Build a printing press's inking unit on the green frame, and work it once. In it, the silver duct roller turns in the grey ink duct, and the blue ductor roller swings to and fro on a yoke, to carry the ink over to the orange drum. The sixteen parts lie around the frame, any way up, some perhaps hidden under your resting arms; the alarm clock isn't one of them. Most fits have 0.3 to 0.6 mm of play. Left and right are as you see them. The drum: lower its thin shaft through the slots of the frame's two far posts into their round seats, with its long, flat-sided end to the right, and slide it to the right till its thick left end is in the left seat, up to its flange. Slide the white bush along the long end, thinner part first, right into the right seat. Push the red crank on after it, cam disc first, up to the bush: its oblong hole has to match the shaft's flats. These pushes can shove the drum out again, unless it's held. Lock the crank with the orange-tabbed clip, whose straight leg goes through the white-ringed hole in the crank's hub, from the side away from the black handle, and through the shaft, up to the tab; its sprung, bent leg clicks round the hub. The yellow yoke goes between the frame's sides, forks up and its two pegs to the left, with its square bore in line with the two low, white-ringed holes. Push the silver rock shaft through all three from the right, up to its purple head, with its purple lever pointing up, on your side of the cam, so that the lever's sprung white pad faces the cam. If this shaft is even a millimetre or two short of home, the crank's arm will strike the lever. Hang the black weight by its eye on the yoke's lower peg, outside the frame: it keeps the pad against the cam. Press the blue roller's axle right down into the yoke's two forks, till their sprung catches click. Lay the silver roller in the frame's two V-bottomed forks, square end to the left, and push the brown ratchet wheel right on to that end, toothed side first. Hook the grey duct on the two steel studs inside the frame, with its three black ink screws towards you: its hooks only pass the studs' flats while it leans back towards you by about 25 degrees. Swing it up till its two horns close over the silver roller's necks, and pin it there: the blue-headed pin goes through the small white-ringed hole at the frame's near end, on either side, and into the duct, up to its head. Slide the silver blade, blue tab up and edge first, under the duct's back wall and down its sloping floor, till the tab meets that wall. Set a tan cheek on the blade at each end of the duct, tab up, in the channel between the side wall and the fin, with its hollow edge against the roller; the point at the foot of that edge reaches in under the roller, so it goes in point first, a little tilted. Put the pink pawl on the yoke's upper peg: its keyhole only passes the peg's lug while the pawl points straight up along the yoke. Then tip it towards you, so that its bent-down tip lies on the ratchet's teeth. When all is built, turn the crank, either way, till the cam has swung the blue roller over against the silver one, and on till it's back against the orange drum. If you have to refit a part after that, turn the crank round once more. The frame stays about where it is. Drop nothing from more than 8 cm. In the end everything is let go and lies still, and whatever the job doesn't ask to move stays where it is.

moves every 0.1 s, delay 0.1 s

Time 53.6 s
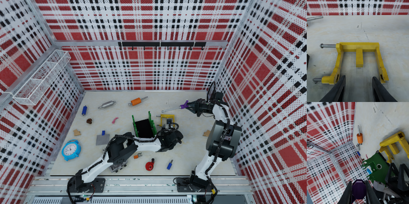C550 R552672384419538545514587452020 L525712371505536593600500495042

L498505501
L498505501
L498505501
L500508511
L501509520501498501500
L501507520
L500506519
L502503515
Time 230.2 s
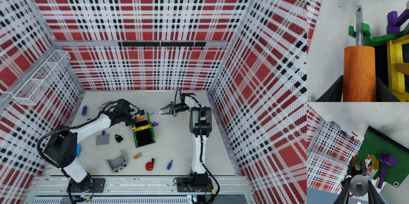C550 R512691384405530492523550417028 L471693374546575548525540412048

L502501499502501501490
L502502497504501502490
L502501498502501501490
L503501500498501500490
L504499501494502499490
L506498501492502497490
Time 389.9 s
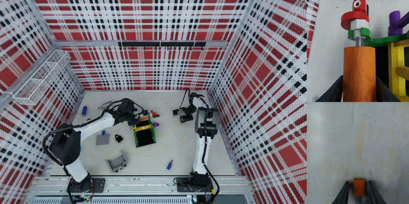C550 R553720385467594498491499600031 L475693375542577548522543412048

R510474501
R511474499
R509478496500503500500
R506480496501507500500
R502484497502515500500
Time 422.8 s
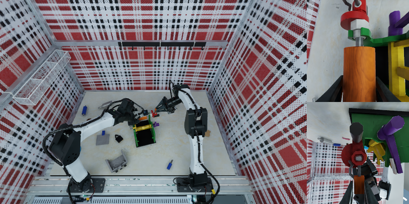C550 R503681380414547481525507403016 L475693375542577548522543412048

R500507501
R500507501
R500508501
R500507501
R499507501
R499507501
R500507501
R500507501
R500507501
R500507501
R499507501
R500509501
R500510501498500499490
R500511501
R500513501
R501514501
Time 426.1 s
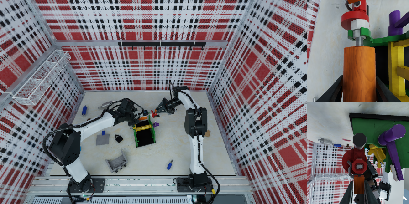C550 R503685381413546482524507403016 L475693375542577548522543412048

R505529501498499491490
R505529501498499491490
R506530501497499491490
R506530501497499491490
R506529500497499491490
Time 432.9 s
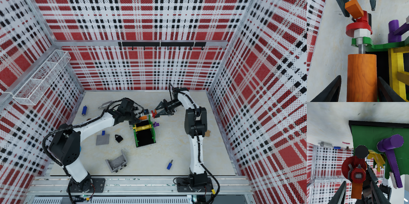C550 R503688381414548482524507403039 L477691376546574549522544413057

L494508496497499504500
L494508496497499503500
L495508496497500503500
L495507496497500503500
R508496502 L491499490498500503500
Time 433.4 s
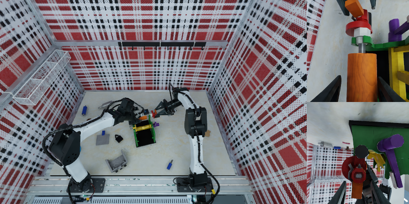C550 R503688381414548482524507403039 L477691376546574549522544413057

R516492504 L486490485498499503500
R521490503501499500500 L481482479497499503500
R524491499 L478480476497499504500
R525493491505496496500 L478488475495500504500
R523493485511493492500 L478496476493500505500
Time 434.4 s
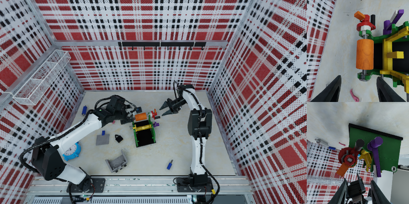C550 R513681376422561484538526411039 L465673369543572554528547416057

R519492490519492491500 L462525501490487501500
R519494490518492490500 L462528502490486500500
R519494489518493491500 L461529502490485500500
R520490489519492490500 L458527504491483499500
R521488489521492490500 L459524506492483497500
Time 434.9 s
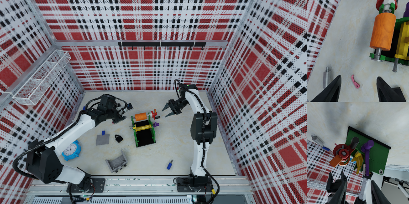C550 R517680372430571489550536421039 L450677373534574558544542420057

R520490490520492490500 L462522505493484497500
R521492489519492490500 L460523506493483497500
R522492490519492489500 L461523506492483497500
R521493491518492490500 L462523505492484497500
R522493490519492489500 L460524506492483497500
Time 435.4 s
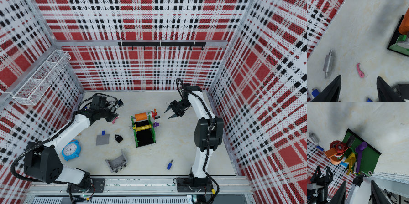C550 R522677367439579496561544434039 L434679378524574562563537432057

R523493489519491488500 L460527506492483497500
R522494490518492488500 L463529505491484497500
R523494491518492488500 L461532505490483497500
R523495490519491487500 L460535506489483496500
R522495491518492488500 L462534506490483496500
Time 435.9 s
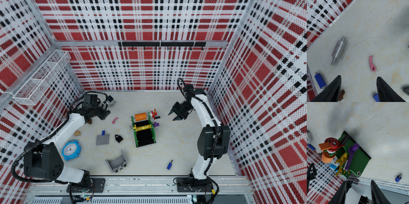C550 R528676362449586504573546449039 L419681383514575565577533446057

R523494491518492487500 L461532507490483496500
R524494492518492486500 L462529508491483496500
R524496492517492487500 L463526508492484496500
R524497492517492486500 L461524510493483496500
R525497492517492485500 L460523511493482495500
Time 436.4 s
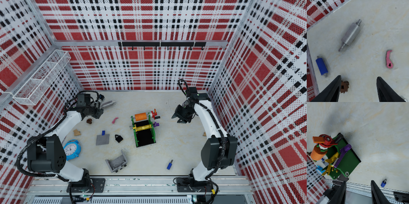C550 R533675357459590514583543464039 L403687387503578563589527463057

R524497493517492486500 L463523510493483496500
R525496493517492485500 L462524509492482495500
R525496492517492484500 L461525508492482495500
R524497493516493485500 L462525508492483495500
R525497493516493484500 L461528506491482495500
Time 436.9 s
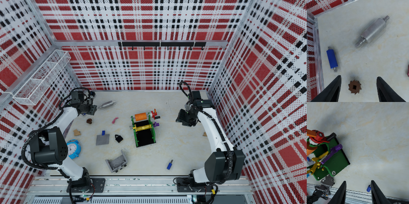C550 R540674351472593524592534479039 L387689394493578562596522483057

R526497493516493483500 L460529505490482494500
R525498495515494484500 L463529503490483494500
R527498494516493482500 L462531502490482494500
R528498494516493482500 L463532501489482494500
R526498495514494483500 L469531500490485494500
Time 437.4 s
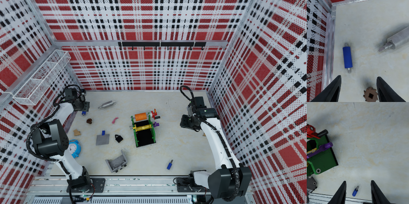C550 R546675346484593534598520492039 L372691400484580558598518503057

R525496496514495483500 L475535499490488495500
R523497497513496484500 L482537497490490495500
R522499497512496485500 L486538499490492495500
R519498499511497487500 L489536498491494496500
R515497502509499491500 L492534496491496497500
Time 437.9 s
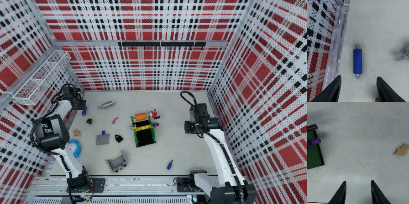C550 R552675342495590543600505500039 L364696403480581554598515514057

R511496505507500494500 L495533495492497497500
R509497505505501495500 L496531497492498497500
R508497505505501496500 L496532497493498498500
R508497505505501497500 L496531498493498498500
R507497505505501497500 L496532498493498498500
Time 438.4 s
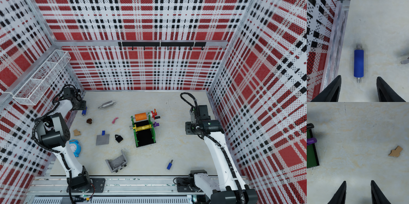C550 R553675342498589545600502501039 L363699404480582553598514515057

R506497505505501497500 L496530497493499498500
R506497504504501498500 L497528496494499498500
R506497504504501498500 L497525495494499498500
R506497504504501498500 L497523495494499498500
R506497504504501498500 L498524494493499498500
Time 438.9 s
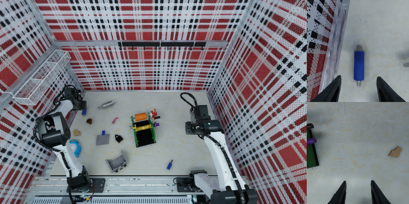C550 R553675342498589545600501501039 L363701405479583553598514516057

R506497504504501498500 L498524494493499498500
R506497504504501498500 L499525493493499498500
R505498504504501498500 L499525493493499498500
R504498502504501498500 L499526492493499498500
R502499501 L499526492493499498500
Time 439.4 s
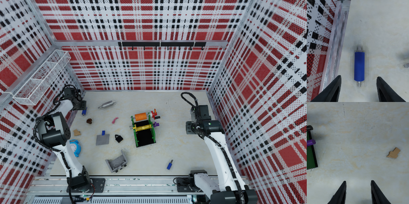C550 R554674343500588547600500501039 L362701406479582553598515516057

R502499501 L499526492493499498500
L499526492493499498500
L499526492493499498500
L499524492493499498500
L499521492494499498500
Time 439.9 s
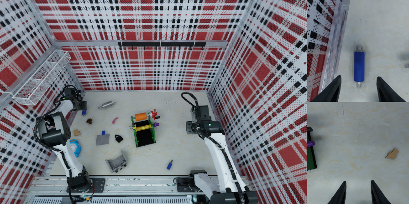C550 R554674344500587548600500500039 L362702406479583552598514516057

L499520492494499498500
L499520492494499498500
L500520492494499498500
L500520492494499498500
L500520492494499498500
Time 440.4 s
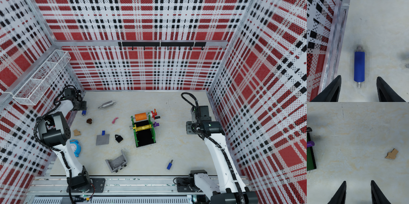C550 R555674344501587549600499500039 L362702406479583552598514516057

L500520492494499498500
L500520492494499498500
L500518493494499498500
L500513493495499499500
L500507495497500499500
L501502497
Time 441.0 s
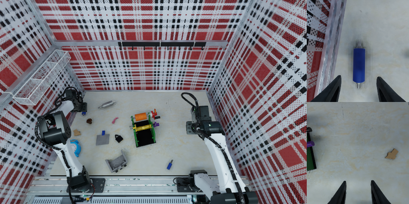C550 R555674344501587549600499500039 L362707404480585548598514516057

L501501497
L501501497
L501501497
L500511500
L499519503
L499520503
L499521505
L499517505
L498514507
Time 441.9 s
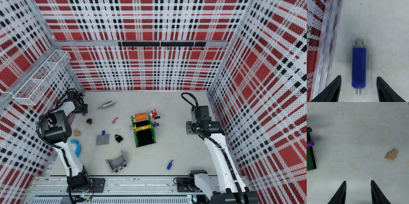C550 R555674344501587549600499500039 L361713405480586547598514516057

L498513507
L499509505
L499507505
L499506506
L498507507
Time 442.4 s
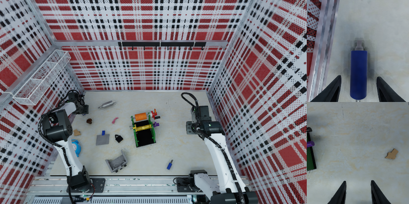C550 R555674344501587549600499500039 L361716406480586547598514516057

L498509507
L498505507
L498500507
L499500506
L500500505
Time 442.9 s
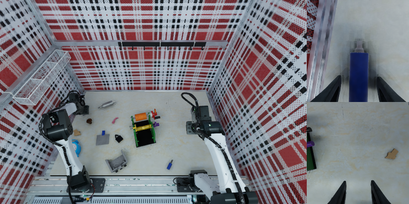C550 R555674344501587549600499500039 L360719407480586547598514516056

L500500505
L500500505
L500500505
L500500505
L500500505
L500500505
L500500504
L501500502
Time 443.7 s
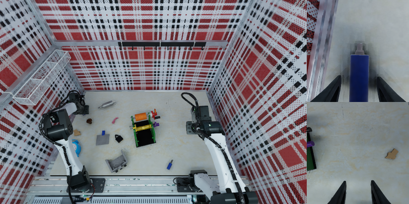C550 R555674344501587549600499500039 L360719408480586547598514516056

hold
L501500500499501500460
L500500500499501500460
L500499500499501500463
L501499499499501500474
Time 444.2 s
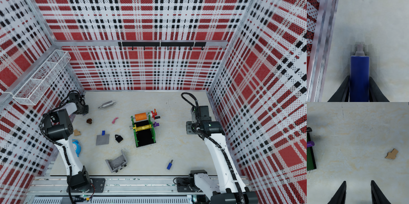C550 R555674344501587549600499500039 L360719408480586547598514516028

L501499499499501500474
L501499499499500500474
L501498499
L501499498
L501498498
L501499498
L501499498
L501499498
L502499498
L501499498
L501499498
L502499498
L502499498
L501499498
L502499498
L502499498
L502499498
L502499498
L501498498
L502499498
L502499499
L501499498
L501499498
L502499499
L501499498
L501499498
L501499499
L503486499
L504473499
L520462507502504500490
L536452517505507500490
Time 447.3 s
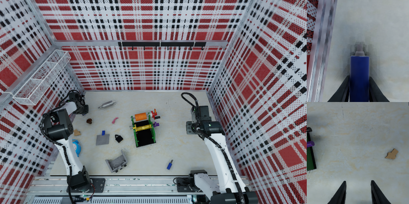C550 R555674344501587549600499500039 L360717408481588544598513515028

L546450520507508501490
L549447521509508501490
L544448519510506501490
L527455513509503500490
L525457512509502500490
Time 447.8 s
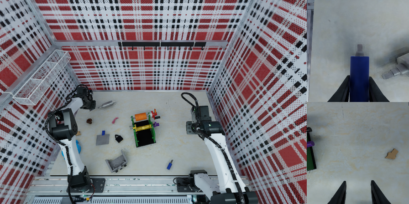C550 R555674344501587549600499500039 L379709414487586549599513503028

L528457511508502500490
L536453512509504500490
L532455512509504500490
L533454510510504500490
L533453508510503500490
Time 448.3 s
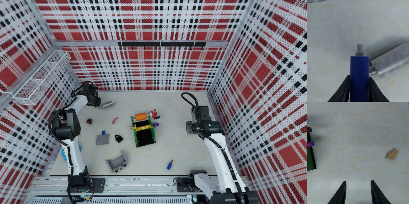C550 R555674344501587549600499500039 L391704417491585552599512498028

L536451508510503500490
L528454508509502500490
L532453507510503499490
L533454504510503499490
L538453503510504499490
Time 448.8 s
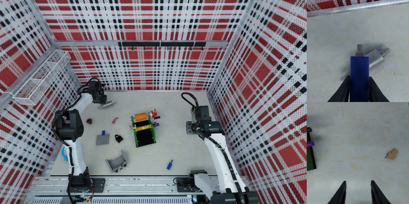C550 R555674344501587549600499500039 L403698419495584555599511492028

L529455503509503499490
L532453503510503499490
L533453501510503499490
L538452499510503498490
L529455500510502498490
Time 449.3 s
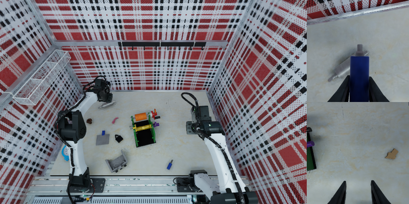C550 R555674344501587549600499500039 L416692419500582557598510486028

L532453499510503498490
L533453497510503498490
L538452496510503498490
L529455497509502498490
L532454495509503497490
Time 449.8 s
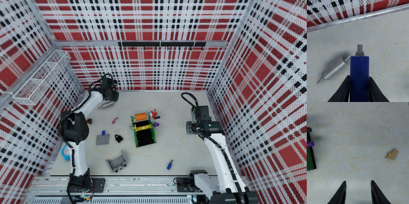C550 R555674344501587549600499500039 L431686418505580560597509479028

L532454493509503497490
L536454491509503497490
L528456493509502497490
L531456491510503497490
L532455489510502496490
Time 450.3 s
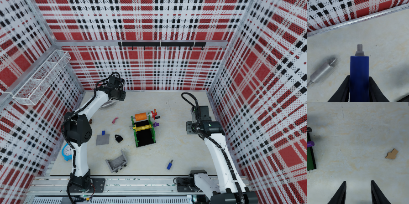C550 R555674344501587549600499500039 L444682415510579561596508473028

L536454487510503496490
L528457490509502496490
L530456488509502496490
L530456486509502496490
L534455484509503495490
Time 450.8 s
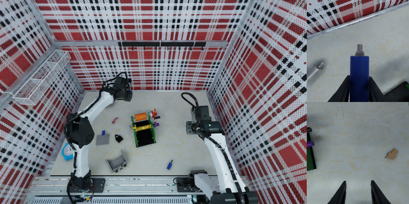C550 R555674344501587549600499500039 L457677411515577562594508468028

L527457487508502495490
L529457485509503495490
L529458483508502495490
L533459480508503495490
L527461484508502495490
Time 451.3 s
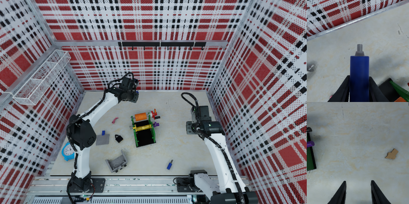C550 R555674344501587549600499500039 L470673404521576562592506462028

L528461482508503495490
L527461481508502495490
L531459478508503494490
L524460483508502494490
L526461480507502494490
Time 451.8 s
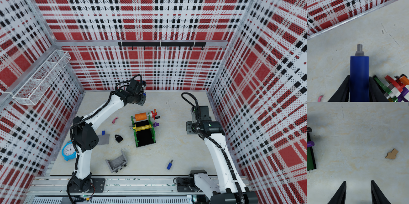C550 R555674344501587549600499500039 L484671397527575561589505455028

L526463479507502494490
L531463476507503494490
L524467480506502495490
L525469479506502495490
L525473479505502495490
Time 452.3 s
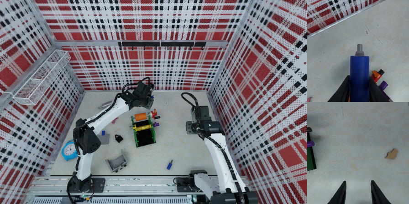C550 R555674344501587549600499500039 L495667388532573560586504449028

L530477475505503495490
L523478481505502496490
L526482479504502496490
L526486480504502496490
L530491477503503497490
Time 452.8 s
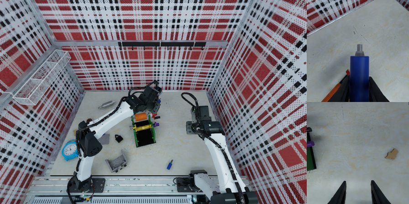C550 R555674344501587549600499500039 L505665379537572558583503444028

L524494483503502498490
L526500482502502498490
L527505483501502499490
L529508481501502500490
L531511479501503500490
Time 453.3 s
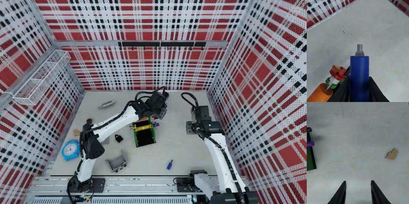C550 R555674344501587549600499500039 L516669370540573555579504438028

L529514478501504501490
L526518481501503502490
L525522484501503502490
L525524486501503502490
L524527488501503502490
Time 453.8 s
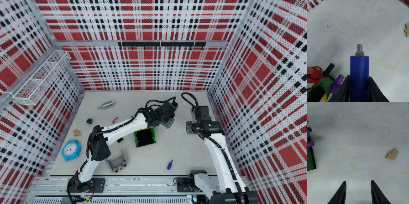C550 R555674344501587549600499500039 L526681360539578549573507432028

L523528490501503502490
L521529491501503502490
L516518495
L514519497502503501490
L513523498501503502490
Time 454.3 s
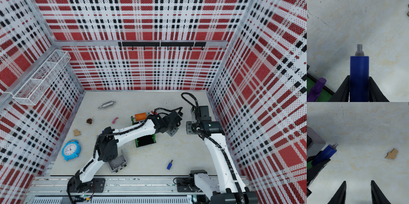C550 R555674344501587549600499500039 L531694355535582545569509429027

L514532497501504504490
L512527496501504503490
L511525496500504502490
L510518497501504501490
L510518498501504500490
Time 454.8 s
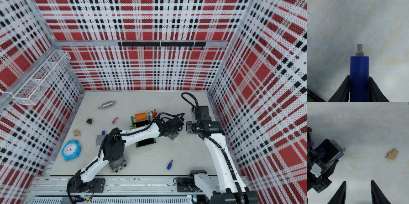C550 R555674344501587549600499500039 L532707354531586542566512426027

L509521498500504501490
L508516497500503501490
L507513497
L507508498
L508505498501502497490
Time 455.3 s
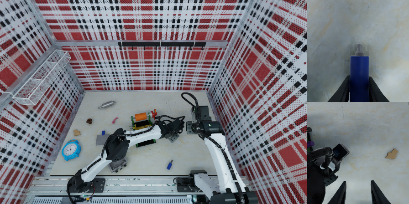C550 R555674344501587549600499500039 L533715354528587540564514425027

L508506498501502497490
L506510497
L504509497
L504511496
L503512496
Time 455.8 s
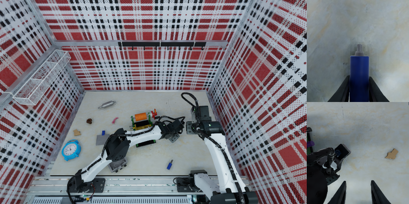C550 R555674344501587549600499500039 L534716354530586540564513425027

L504510497
L504508497
L504505497
L504503497
L504502497
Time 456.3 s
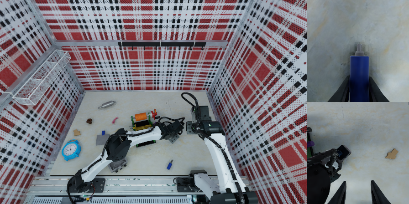C550 R555674344501587549600499500039 L534718354530586540564513424027

L503502497
L503503497
L503503497
L503503497
L503503497
L503503497
L502502496
L502502497
L502502497
L503501497
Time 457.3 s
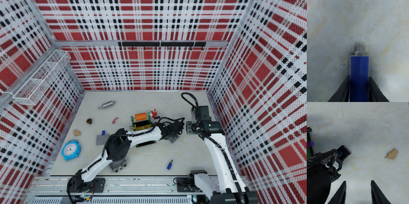C550 R555674344501587549600499500039 L534719354530586540564513424027

L503501497
L503500497
L503501497
L502501497
L502501498
L501501498
L501501498
L501500498
L501501498
L501501498
L501501498
L501501498500501500516
L501501498500501500516
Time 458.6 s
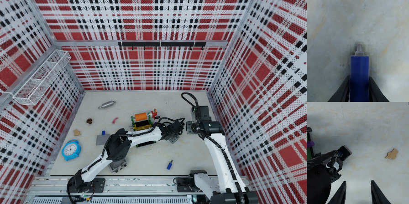C550 R555674344501587549600499500039 L534719354531586540564513424028

L501500498500500500515
L501501498
L500501498
L500501498
L500501498
L500501498
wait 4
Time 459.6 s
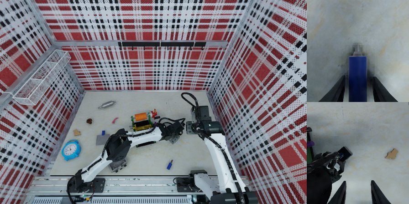C550 R555674344501587549600499500039 L535719354531586540563513424043

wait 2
L495491496
L491481491
L489476488
L489468488
L489459488
L489450491502500497500
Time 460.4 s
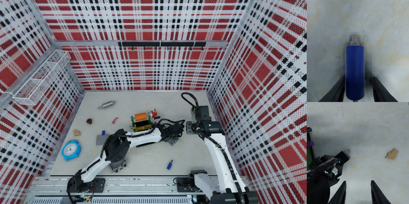C550 R555674344501587549600499500039 L532718349529588538562513423043

L484442491502500496500
L482437490502500495500
L480437489501500495500
R497506501497504501500 L477440488500500495500
R493511503495507502500 L474444487500500496500
